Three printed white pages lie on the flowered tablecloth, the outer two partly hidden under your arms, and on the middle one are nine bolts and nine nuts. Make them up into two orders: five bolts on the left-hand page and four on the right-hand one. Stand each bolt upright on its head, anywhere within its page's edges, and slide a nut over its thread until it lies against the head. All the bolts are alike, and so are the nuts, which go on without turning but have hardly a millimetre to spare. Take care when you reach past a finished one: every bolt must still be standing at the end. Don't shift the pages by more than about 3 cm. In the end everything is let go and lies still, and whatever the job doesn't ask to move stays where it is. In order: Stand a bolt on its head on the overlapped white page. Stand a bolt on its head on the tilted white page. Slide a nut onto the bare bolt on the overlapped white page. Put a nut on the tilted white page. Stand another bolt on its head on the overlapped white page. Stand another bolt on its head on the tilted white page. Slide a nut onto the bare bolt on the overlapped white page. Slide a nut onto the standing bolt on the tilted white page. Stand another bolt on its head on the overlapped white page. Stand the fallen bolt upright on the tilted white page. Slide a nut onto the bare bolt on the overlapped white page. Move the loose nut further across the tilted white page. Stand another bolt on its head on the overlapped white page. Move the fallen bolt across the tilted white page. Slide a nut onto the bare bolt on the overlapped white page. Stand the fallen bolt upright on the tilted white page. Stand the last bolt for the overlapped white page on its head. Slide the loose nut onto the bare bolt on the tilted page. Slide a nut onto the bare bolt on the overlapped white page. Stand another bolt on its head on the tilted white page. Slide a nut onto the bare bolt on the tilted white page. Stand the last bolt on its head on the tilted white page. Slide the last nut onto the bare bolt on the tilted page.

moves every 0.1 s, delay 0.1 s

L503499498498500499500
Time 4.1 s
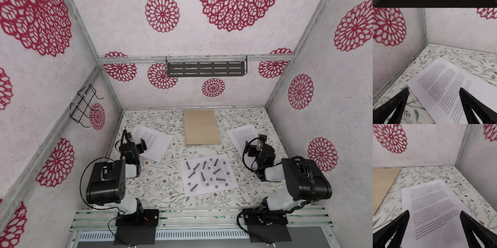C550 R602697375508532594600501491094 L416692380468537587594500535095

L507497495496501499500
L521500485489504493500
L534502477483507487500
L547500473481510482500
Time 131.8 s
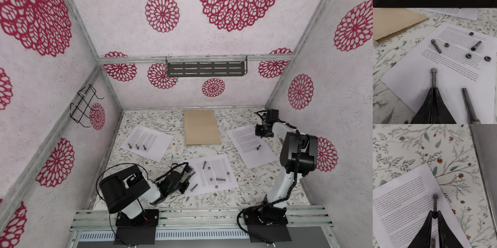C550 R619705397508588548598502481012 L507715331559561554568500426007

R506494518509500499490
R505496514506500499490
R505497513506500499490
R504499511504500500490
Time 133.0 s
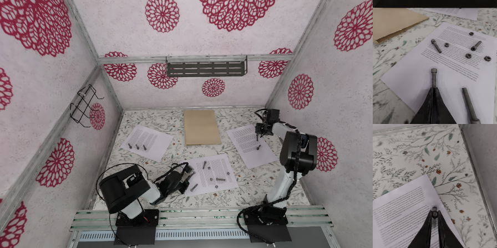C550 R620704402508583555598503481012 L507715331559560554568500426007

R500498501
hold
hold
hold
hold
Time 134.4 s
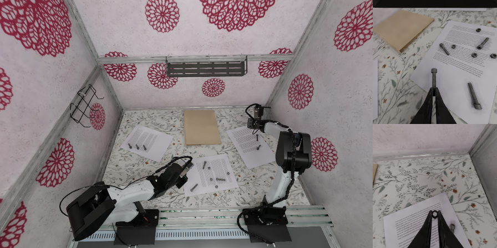C550 R607699414504570571600502492012 L500704336542570558563523426007

R500537496503500500490 L443488530505511555495
R501518500502501500490 L442492531500513556495
R501508503 L442496531495514556495
R501509502502501500490 L441499530490515555495
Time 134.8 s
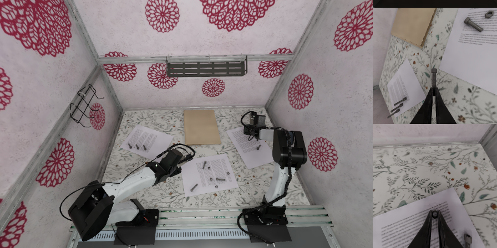C550 R606711413503570572600503494012 L485700348511579561538553424007

R501513500500501500490 L441499529486516554495
R501513498 L442499528482517552495
R501511499499501500490 L442499527478518551495
R501507499 L442499526474518548495
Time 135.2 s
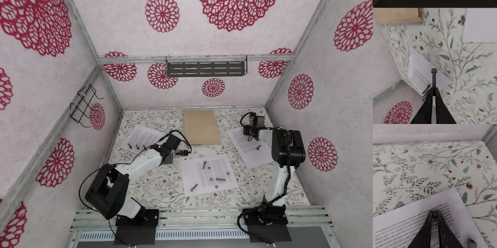C550 R606714413503570571600503494012 L468701360479583552501554416007

R501505500 L443500525470518546495
R501502500 L447504525469517541495
L451507524469515536495
L464510513476510525495
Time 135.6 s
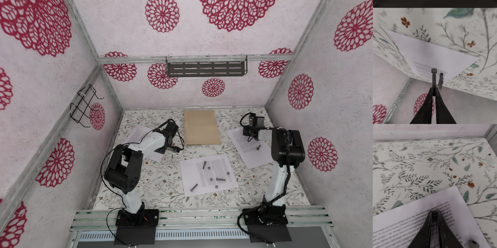C550 R606715413503571571600503494012 L452703371455581538471527408007

L476510505484505516495
L486509495488502510495
R500502499 L491509494490501508495
R500503498 L491509494491500507495
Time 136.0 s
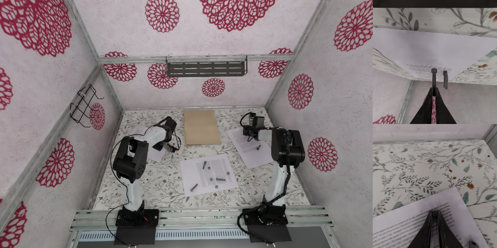C550 R606715414503570572600503494012 L446707375447579532463512408007

R500503498 L491510492491499507495
R500504497 L491509492492499507495
R500504497 L491507493493499507495
R500503498 L492504493493499506495
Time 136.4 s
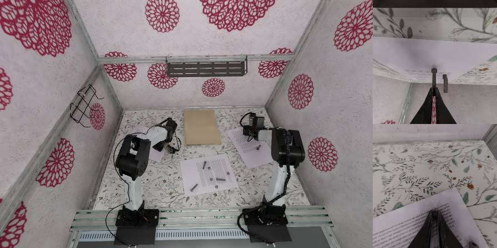C550 R606715414503569572600503494012 L446710375446579529462508408007

L492501493494499506495
L492500494495499505495
L492500493495499505495
L492500493495499505495
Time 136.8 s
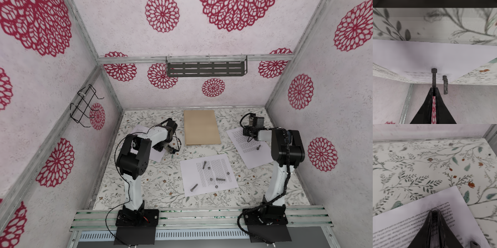C550 R606715413503570571600503493012 L445711375445579528462507408007

L493500493495499505495
L494500493496499504495
L495500494497499503495
L497499496
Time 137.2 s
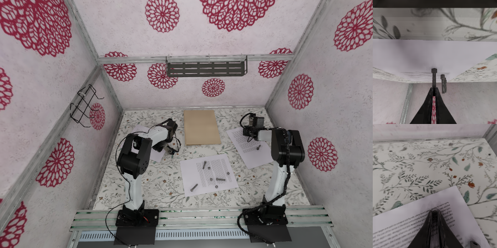C550 R606715413503570571600503493012 L444711374442578525462502407007

hold
hold
hold
hold
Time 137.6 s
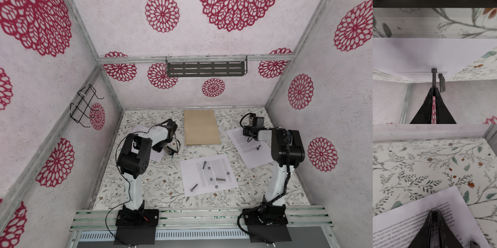C550 R606715413503570571600503493012 L443711373441577524463500407007

R499499500500500500516 L501501501500500499520
R499499500500500500516 L501501501500500499520
R499499500500500500514 L501501501500500499515
hold
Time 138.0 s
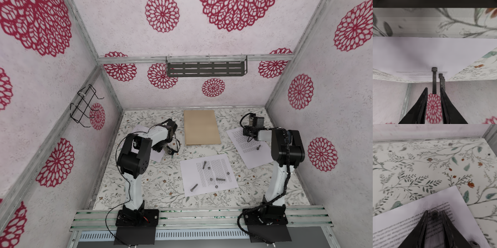C550 R606715413503570571600503493027 L443710373441577524463501407025

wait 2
R500496498498500500500 L503496499500500499508
R501492495497500500500 L505491497500500499508
R502493483486502502500 L523486489508495490505
R503493472476503504500 L540482481515491480500
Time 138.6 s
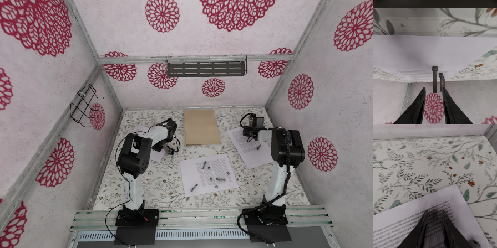C550 R606716413503571570600503493027 L443710373441577524464502407032

R507489465470505505500 L563479472522488467500
R511484462469506505500 L579478467527486458500
R515483460470507505500 L585482465526485452500
R516484458469507505500 L587488464522485449500
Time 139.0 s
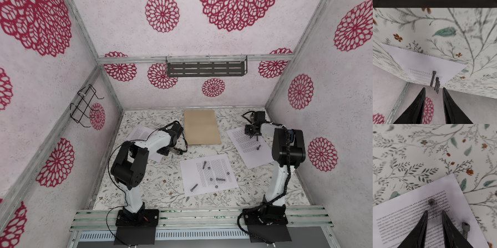C550 R608714407503586551599504488027 L461705365459585534477527407033

R516490454467507506500 L587492463516486447500
R515498451464507507500 L590491464512487445500
R515507453464507507500 L593489464507489443500
R515511455464507508500 L595486463503491442500
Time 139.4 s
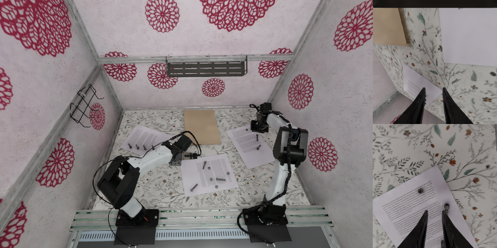C550 R614707402502595531598504480027 L487704352493589544503545411033

R512511467474505506500 L597484462497493441500
R509510477484504504500 L598483461493496440500
R502506480489502503500 L596484461489500442500
R499503485492501502500 L594485461487503444500
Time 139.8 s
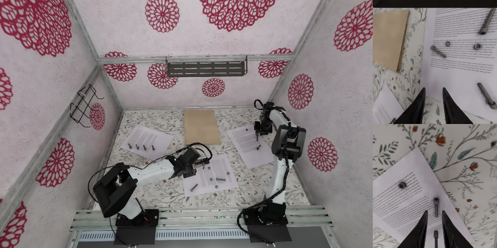C550 R619710397500599512596503473027 L513705338532585541529533410033

R499501488494500502500 L579494467486505454500
R499501489495500502500 L564505471486507463500
R499500490495500502500 L540509480491506476500
R499500490495500502500 L525507486496505485500
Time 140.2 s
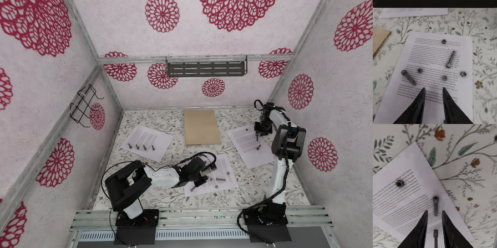C550 R618711396500599510596503473027 L531711329558576529536508407033

R499500491496500501500 L518494491500504488500
R500501493497500501500 L516488494502504489500
R500501496 L514486494502504490500
R500501498 L513487494502504492500
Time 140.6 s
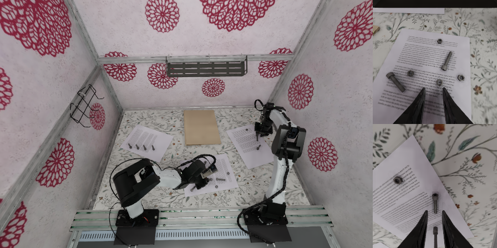C550 R618710394499600507596503473027 L533713327562574526536503407033

L511489494502504493500
L511489494502504493500
L509490495502504494500
L507491498502502495500
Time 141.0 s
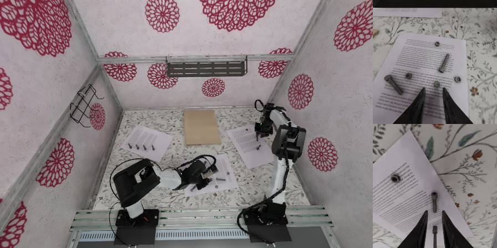C550 R619711393499600506596503472027 L535712326565572525535502406033

L505492500502501496500
L504494500502501497500
L502496500
L501497500
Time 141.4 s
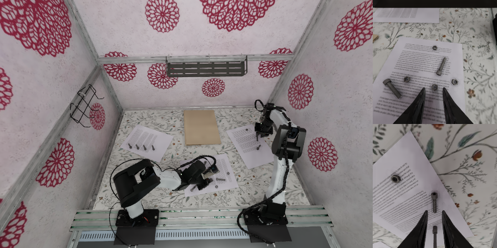C550 R619711394499600506596503472027 L536711326568569525533502406033

L500498501
hold
hold
hold
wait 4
